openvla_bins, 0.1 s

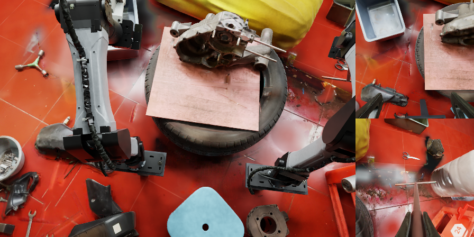R 571 -215 771, 64 -8 77, 75 32 -58, 18. L -155 -222 656, 7 -15 99, 99 13 -5, 93. Camera 1066, 0 -36 -93

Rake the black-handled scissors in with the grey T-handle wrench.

134 126 134 132 128 130 13 128 128 128 128 128 128 255
